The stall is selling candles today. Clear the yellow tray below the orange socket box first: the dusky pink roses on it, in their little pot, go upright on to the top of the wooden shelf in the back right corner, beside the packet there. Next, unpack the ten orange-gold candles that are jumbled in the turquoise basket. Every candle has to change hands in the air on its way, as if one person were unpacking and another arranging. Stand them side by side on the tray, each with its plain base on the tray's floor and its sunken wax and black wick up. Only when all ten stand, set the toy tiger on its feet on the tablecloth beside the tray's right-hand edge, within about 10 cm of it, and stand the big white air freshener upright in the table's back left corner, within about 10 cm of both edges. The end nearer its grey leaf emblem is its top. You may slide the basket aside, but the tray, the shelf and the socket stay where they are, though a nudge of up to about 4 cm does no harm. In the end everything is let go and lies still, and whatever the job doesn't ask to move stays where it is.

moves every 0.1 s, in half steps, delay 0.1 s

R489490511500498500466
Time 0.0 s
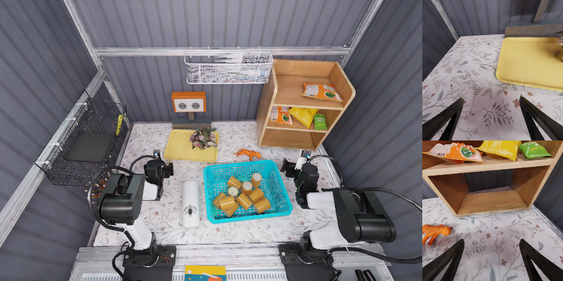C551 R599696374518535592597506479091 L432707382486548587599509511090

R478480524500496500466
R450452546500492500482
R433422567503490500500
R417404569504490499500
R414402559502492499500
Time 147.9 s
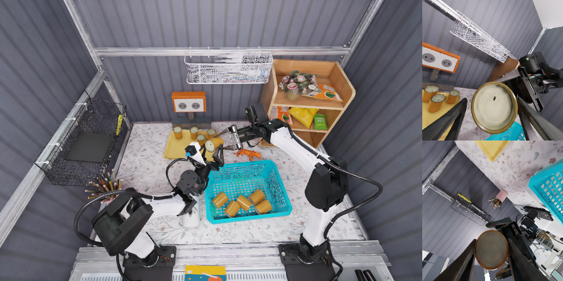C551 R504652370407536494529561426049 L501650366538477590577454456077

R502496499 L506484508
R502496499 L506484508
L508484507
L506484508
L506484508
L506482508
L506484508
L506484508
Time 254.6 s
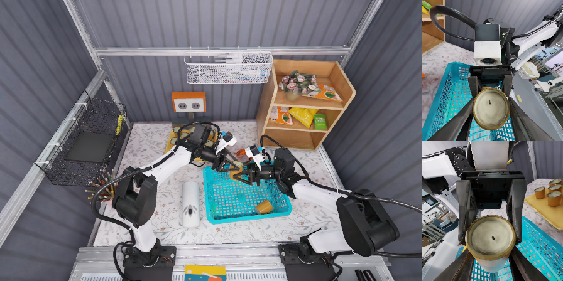C551 R520668343401511506511551585050 L525661347592526472488451414051

R501500502500500500521
hold
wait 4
R516500498
R533498497
R553498497500500497500 L490498503
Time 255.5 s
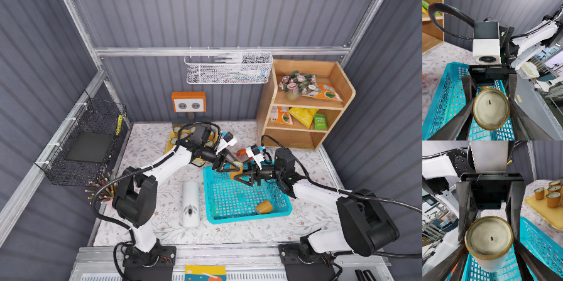C551 R522667344401510506511550586072 L525661346592526471487451414051

R564498491 L481496505
R546510500501500489500 L468502520504492505490
R523520510504500482500 L457506536509486508490
R496530521508502471487 L455516556518476514490
R486540531512504463487 L459522568525470519490
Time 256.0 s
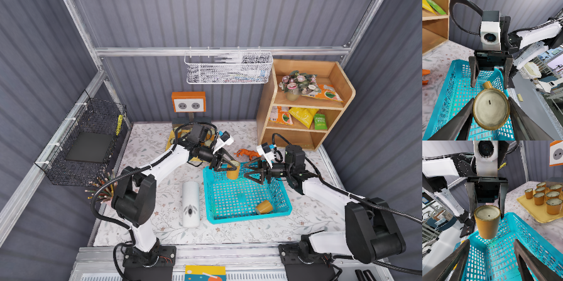C551 R531667346402514511516546588069 L521662350593529476492451413051

R482560532510504454492 L461524571528464519490
R482572526509502450500 L459524575530460519490
R489574516511498446500 L454518581530456519490
R495572509510496444500 L453508590532454518490
R500568500511490443500 L448500593532452515490
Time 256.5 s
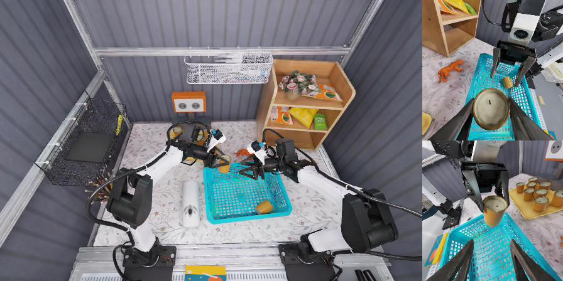C551 R528674352408536514526530592059 L514670361591542500517463409051

R504566492510486444500 L446496593531450514490
R509564483507482444500 L442492591531448511490
R513562477507478444500 L437486592533448510490
R516556472505474445500 L433488593533446507490
R521552468504472446500 L428488594533446507490
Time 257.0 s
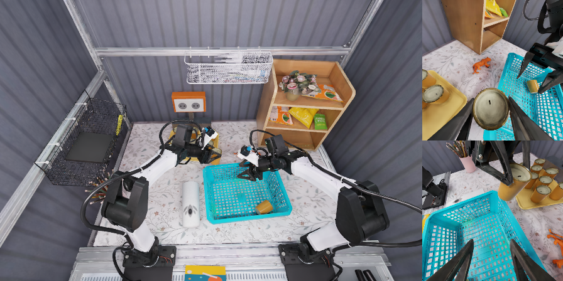C551 R528682353421561511524513596059 L504674375582549530545477414051

R525548463502470448500 L426496590535444506490
R529544459501468449500 L423496587535444503490
R523534464498474461500 L442484568531458501490
R527530464496472462500 L438476566533458500490
R529528459497470460500 L432474568537454499490
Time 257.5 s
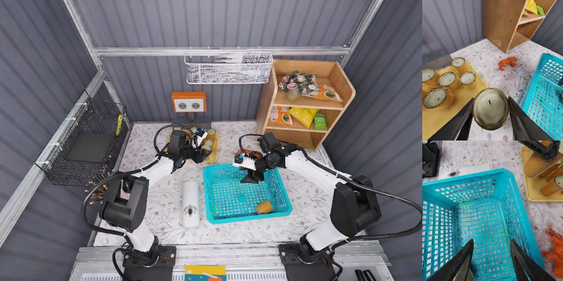C551 R531687350438578504510503600059 L493682385567550555568488428051

R531526455496464455500 L416482565539448498490
R535524450494460454500 L407484562538444496490
R541520448493458455500 L403472558539444495490
R547518446490456455500 L401464554544442494490
R548512445488454456500 L398462544542442492490
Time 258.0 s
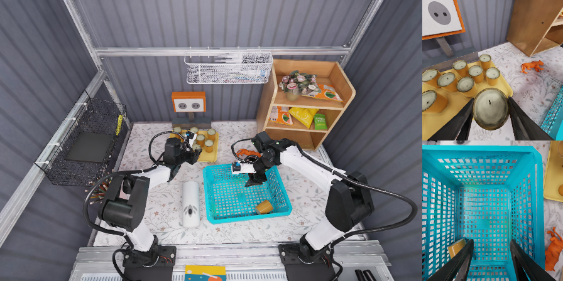C551 R535689346456589496489499599059 L479687391548543576585496448051

R550508444486454455500 L396460535542442492490
R553506441484452457500 L397468534541444491490
R556502439483452455500 L400476534541446491490
R557510436477458457500 L425498543534458491490
R554514435474466460500 L446508545528468494490
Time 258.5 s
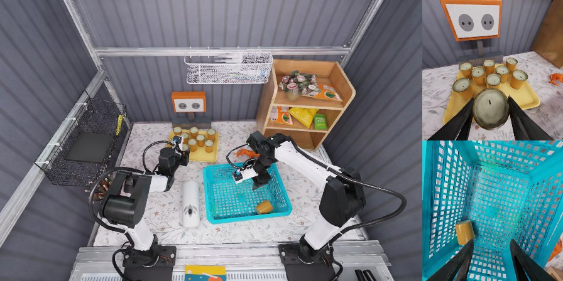C551 R540688341476596487464504593059 L463690393525531592596500473051

R549518439472474464500 L463504544526476495490
R541522445471484469500 L473492541525482496490
R533520451472492474500 L478482540525486496490
R528520455473498475500 L482476539525488496490
R527520456474498477500 L482472539523490497490
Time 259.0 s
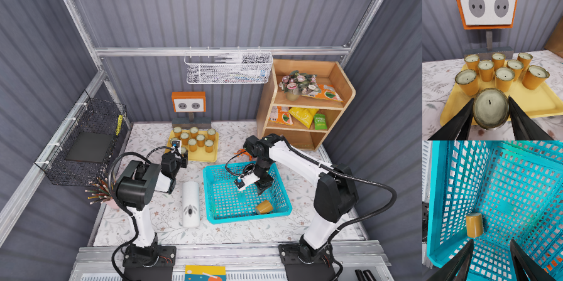C551 R544692336489597477456516588059 L460700396519529594598499481051

R524518456476500478500 L483470536523490497490
R526516455475500481500 L483470536520490497490
R526516452474502480500 L484474535519490498490
R526518452474502480500 L485480532517490499490
R524516453474502480500 L484482528516490498490
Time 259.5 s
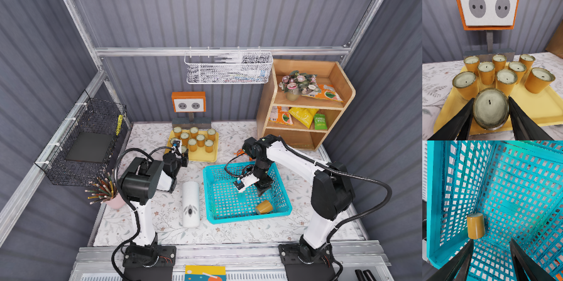C551 R545694336492596473457521588059 L460701400518525595598499481051

R526512455475502481500 L482478526514490499490
R524508456478500482500 L483476523514490499490
R524506456479500483500 L482476522514490499490
R522506457479500483500 L482476522514490499490
R522504457479500483500 L482474522514490499490
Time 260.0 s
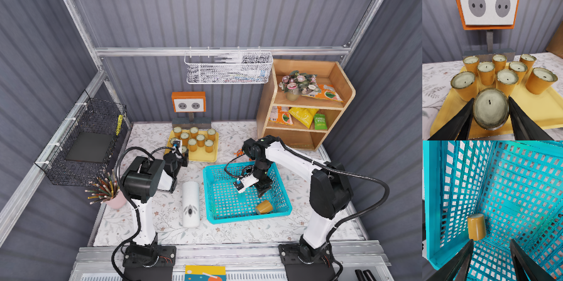C551 R545696335493596471458523588059 L460702400518525595598499481051

R522504460479498483500 L482474522514490499490
R521504458479498483500 L482474522514490499490
R522504460479498483500 L483474521513490500490
R522502460481498485500 L483474521513490500490
R521502458481498485500 L482474522513490500490
R521502458481500485500 L483474521513490500490
R522502460481500485500 L483474521513490500490
R522502460481498485500 L483474521513490500490
R522502460481498485500 L483474521513490500490
R522502460481498485500 L483474521513490500490
R522502460481500485500 L484478518512492499490
R521502458481498485500 L487484513509494498490
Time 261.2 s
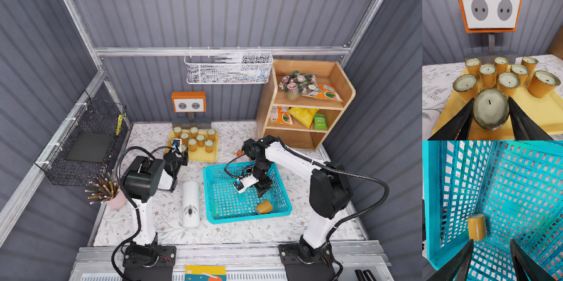C551 R545696335494596471459524588059 L459701402516522596599500483051

R521502458481500485500 L492492506504496499490
R522502460481500485500 L497494502
R522502460481498485500 L500494503
R521502458481498485500 L500494503
R521502458481498485500 L500494503
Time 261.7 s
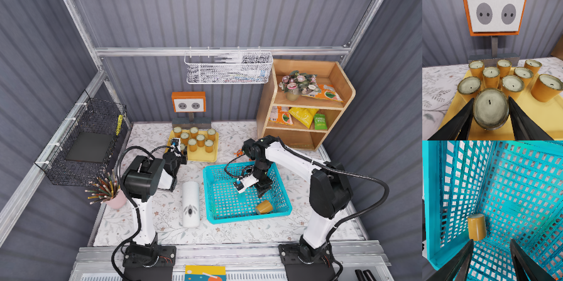C551 R545696335494596471459524588059 L458700403514520597599500486051

R522502460481500485500 L501494502
R522502460481500485500 L501494502
R521502458481498485500 L501494502
R526514452474498480500 L501506507
R530528444469496476500 L503516513
R537552431459494471500 L502528516
R541568420454490467500 L502532516
R536552429461490472500 L502518509
R532544437471492479500 L502510509
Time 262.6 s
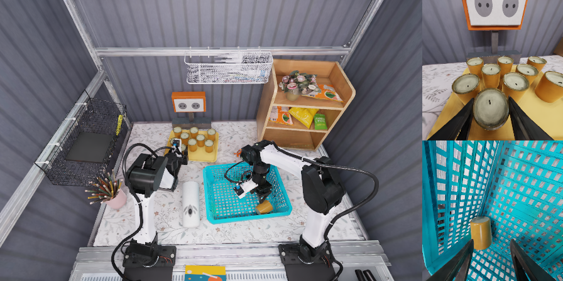C551 R548704330501592460460537584059 L458704405514520597599500486051

R530538441479492483500 L501518504
R530538441481492485500 L501518504
R527536446483492485500 L500518500
R527544446483492485500 L499518496496500501514
R527550446483492485500 L499518496496500501510
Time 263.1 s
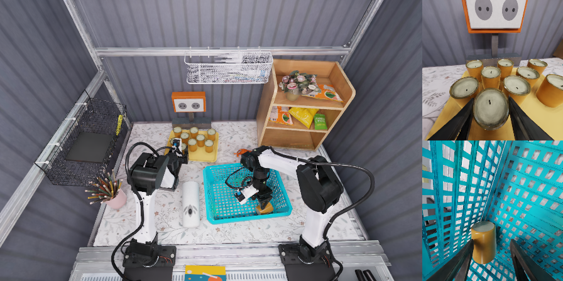C551 R550709325504589455461543581059 L459704407514517598599500486051

R516542462487492487500 L499518496496500501508
R509528485494494492500 L499522496493500501500
R508518491497494492500 L499524496493500501500
R508518491497494492500 L499524496491500502500
R507518492497494492460 L499524496491500502500
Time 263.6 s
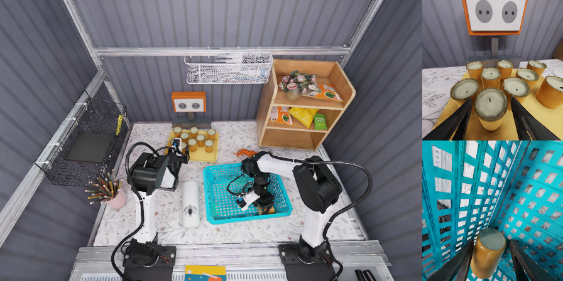C551 R552712320506587451461548579059 L459703407514515598599500486061

R508518491497494492460 L498526494491500502500
R505520494498494494460 L498526494491500502500
R507520492498494494460 L498526494491500502500
R507520492498494494460 L498526494491500502500
R506520495498494494490 L498526494491500502500
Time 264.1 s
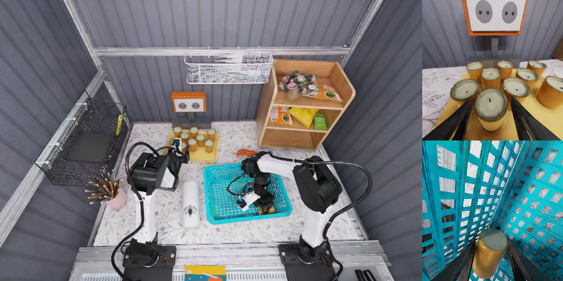C551 R552712320507586450461549578053 L459703407514515598599500486061

R505520494498494494490 L498524494491500502500
R507504492498494494490 L497510487493500501500
R507488492498494494490 L497496477493500501500
R505460496502494496490 L493480462493500501500
R503432498506494501490 L492458451
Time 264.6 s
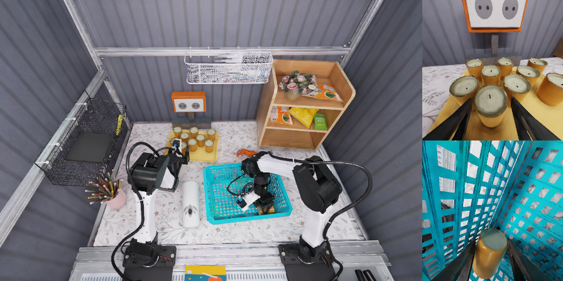C551 R552712320507587450461548579053 L458705405514518597599500486061

R503402498516496511490 L501430449502502503500
R511382484519496515490 L506420449506502508500
R516380472519500518490 L522430453507504515518
R514390466518502519490 L531442455507506522518
R500416477511516517490 L543452464508508529509
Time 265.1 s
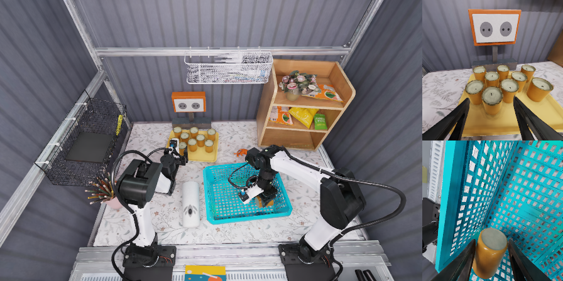C551 R549696325493596472455522587053 L458692397514514598599503486073

R487436490504528515490 L541458468507508532500
R471456505494540512490 L538460471509506534500
R461466518490548513490 L535456470511504534500
R452468527488554514490 L537456469511504534500
R449470529485556517490 L535454467514504535500
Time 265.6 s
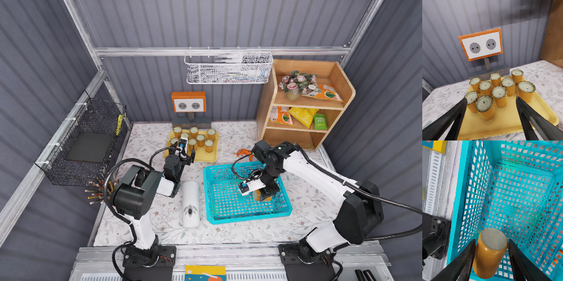C551 R544686329476596484469508595053 L467682393517508598596520482078

R446474532482556516490 L536454465514504535500
R446472532479556519490 L535454463514502535500
R444468536478556520490 L535452463514502535500
R443466537477554523490 L533452461514502535500
R441462538476554524490 L531452458513500533500
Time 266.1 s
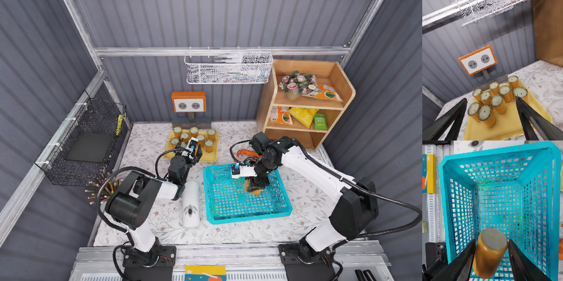C551 R534681337461592490500510599053 L475672389519500598590539482078

R441460538474552525490 L530454457513500533500
R442456540474550528490 L530456454514500535500
R441454541472550529490 L527458454514498535500
R441450541471548531490 L525462450514498535500
R438446541469546532490 L524462449514498535500
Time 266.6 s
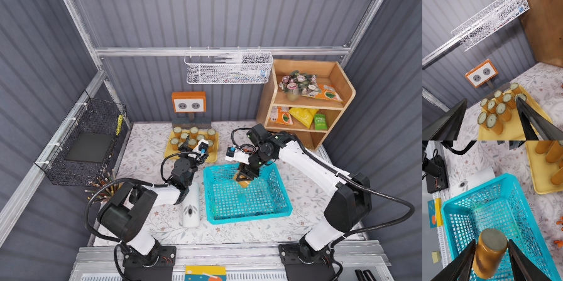C551 R525675346446584496527522594053 L483662382521492597582555487078

R439442542469544535490 L522464447514498535500
R441440541467542536490 L522466447514496535500
R441436541465540537490 L521470446514496535500
R441432541465538537490 L520474444514496535500
R442428540464536538490 L516476442516494533500
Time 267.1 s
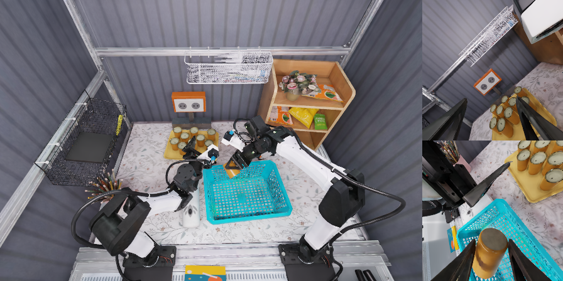C551 R515667354432573501545542579053 L489654373523485596571570494078

R444426539462532539490 L515474441517494532500
R445422537459530539490 L512472440519494531500
R445420537458528540490 L511468439521494530500
R449418535458524540490 L507464437521492527500
R446412532458520543490 L512466435519496528500
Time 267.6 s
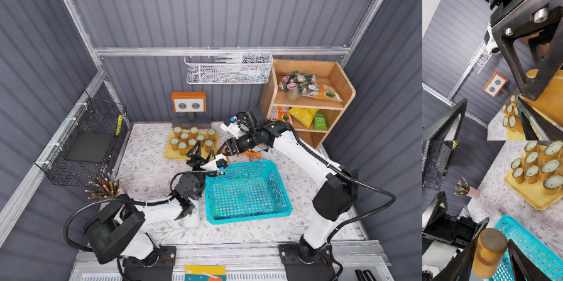C551 R508658362420560504552565556052 L493649364522479595557582504078

R442400527460516546490 L517476434516498531500
R441392518461510548490 L517486437515498532500
R449404506472502542490 L519502452508502529500
R454406503475498540490 L521512456505504532500
R458406498478496537490 L524522459503502536500
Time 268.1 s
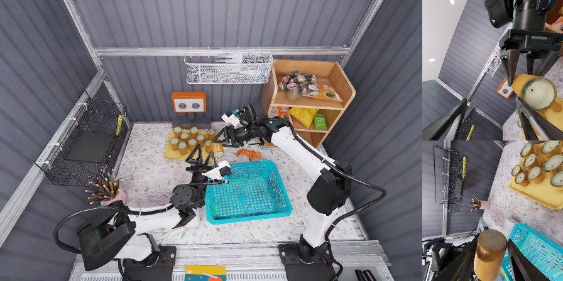C551 R503651369413549505548583530051 L493639353518468593551584519077

R462408497486494534490 L526530462500504536500
R468418495489494529490 L521518478500500533500
R474442495489494521490 L514500495504496528500
R478460494491494515490 L512496503502498522500
R482472496496494511490 L513494507501500514500
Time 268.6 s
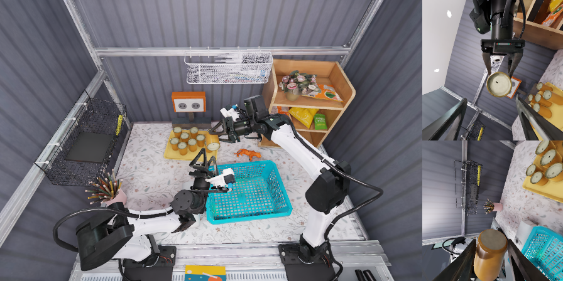C551 R500641370407537502536591521050 L496641349523469592539590520077

R484476495499494508490 L514494512500502510500
R485478494502494509490 L515496513500504510500
R486476495503494508490 L515500513499504508500
R486478495503494508490 L516502508499506508500
R486480495503496508490 L517504502499506508500
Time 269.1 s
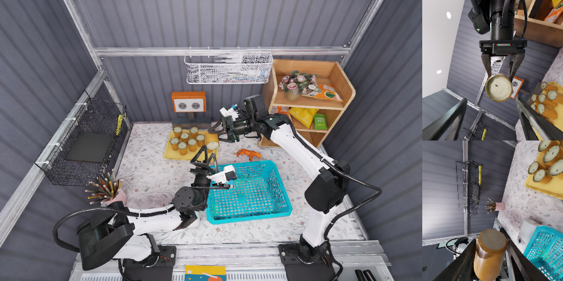C551 R499640370406535501534592518050 L497639351522469593535591522077

R486480495503496508490 L514504499501506507500
R486480495503494508490 L513504500499506506500
R488482494502494506490 L513502500499506506500
R487482493502494506490 L512500499499506506500
R488484494502494506490 L512500499499506506500
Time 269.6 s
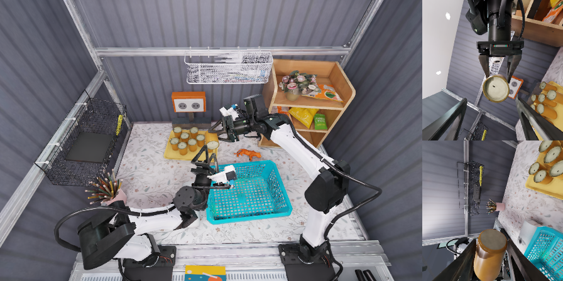C551 R499639370406534501534592518050 L497639351522470593534591522077

R488484494502494506490 L512500499499506506500
R488484494502494506490 L512500499501506504500
R488484494502494506490 L512498499501506504500
R488484494502496506490 L509498498
R489484496504496505490 L507498499
R489484496504496505490 L507498499
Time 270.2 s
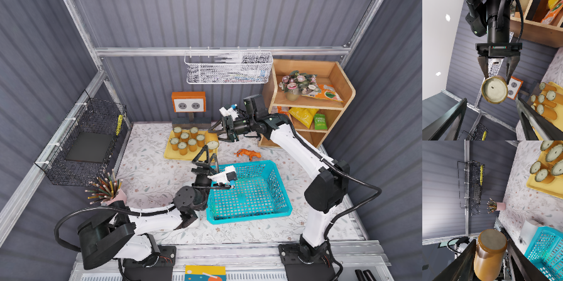C551 R499639370406533500533593518050 L498640351524470592534592521077

R491486495 L506498501
R491488495 L506498498
R492490496 L506498498
R492490496 L506498498
R492490496 L506498498
R492490496 L506498498
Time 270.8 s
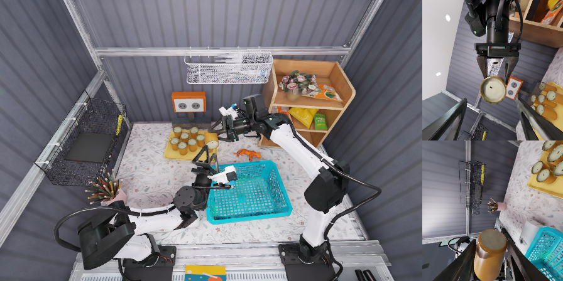C551 R498638370405533500532593518050 L498640351524470592534592521077

R492490496 L504498499
R493492498 L503496498
R496494498 L502496499
L499494498
L499494498
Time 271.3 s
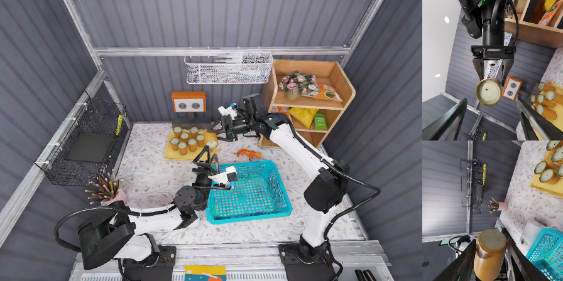C551 R497637369405532499531593520050 L499640351526471592532592520077

L499494498
L494492502502502499500
L489490509503504500500
L484486522503508500500
L485482529504510499500
L494484522503512498500
L508486519500512497500
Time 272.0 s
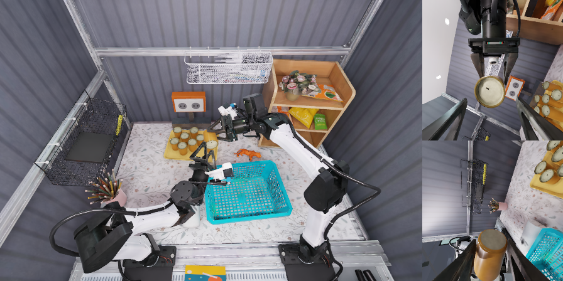C551 R497637369405532499531593520050 L495639356527470592530593522077

L514486515500510497500
L511486517501506494500
L509492518499504496500
L508502517
L508502517
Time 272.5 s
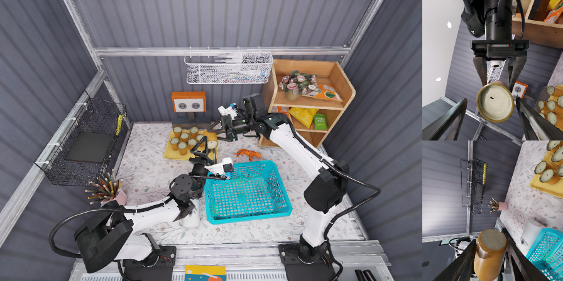C551 R497637369405532499531593520050 L497636359530469590531593522077

L508500517
L508500519
L505502514
L505504509
L502504503
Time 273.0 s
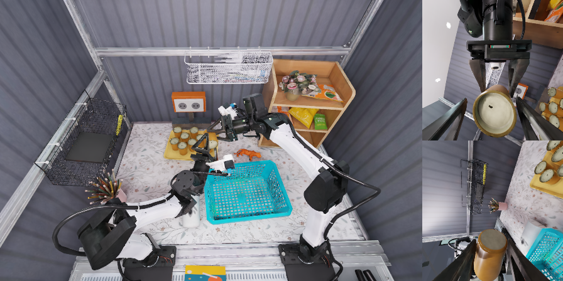C551 R497637369405532499531593520050 L498635362531469590531593522077

L501502504
L501504504
L500504503
L500502503
L500502503
L500502503
L500502503
L500502503
L500502503
hold
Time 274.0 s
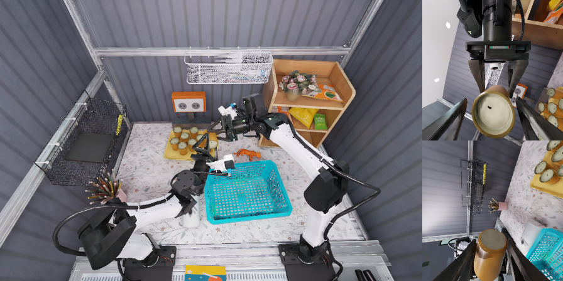C551 R497637369405532499531593520050 L498636362531469590531593521077

hold
hold
hold
L498500501502500499460
L498500501502500499460
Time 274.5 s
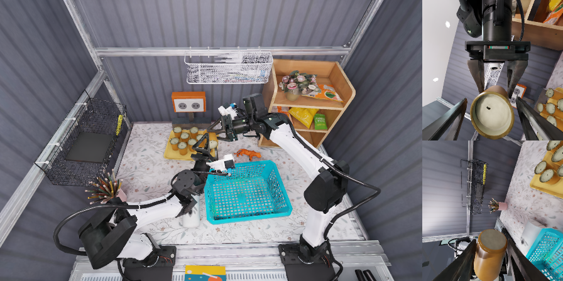C551 R497637369405532499531593520050 L498636362531470590532593520068

L498498501502500499460
L497496500502500499460
L497496500502500499460
L499496498502500499460
L497496500
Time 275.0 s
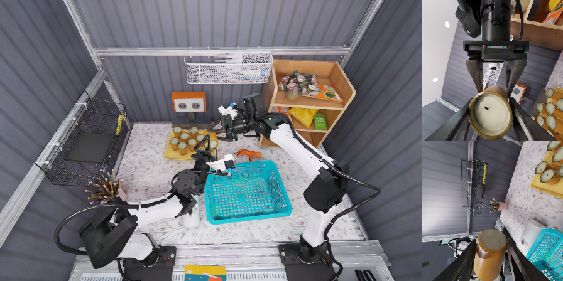C551 R497637369405531499531593520050 L499636362531470590532593520055

L497496500
L497496500
L499496498
R500502500500500500523 L497496500
R500502500499500498523 L499496498
R500502500500500500520 L499496498
L499494496
R500508500 L499492496
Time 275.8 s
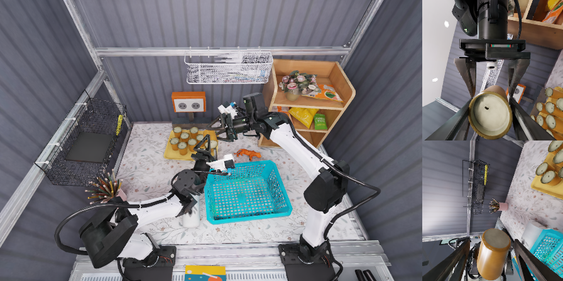C551 R497636370405531499530593521072 L498637363531471590532593519055

R500510500 L499492496
R500510500 L499492496
R500510500 L499492496
R517506499 L499492496
R533500500 L499492496
R558498503499502496500 L494498482
R582494505502502493500 L491506469500500497490
R589508517519506488479 L501520492487504493490
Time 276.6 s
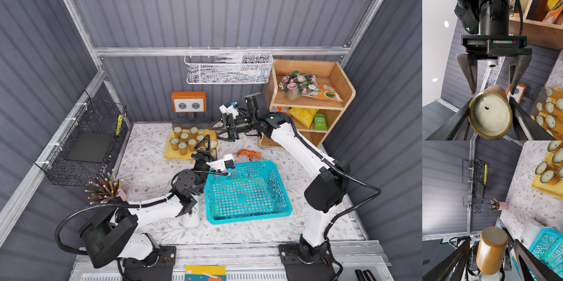C551 R500636370405531499530593520072 L498637362531471590531593519055

R584522523533506484479 L512528516476506488490
R568540523541504478488 L520534545464508483490
R562556525545504473500 L528538562457508480490
R563568529545504467500 L526554569451506480490
R567574531546506464500 L526570566447506480490
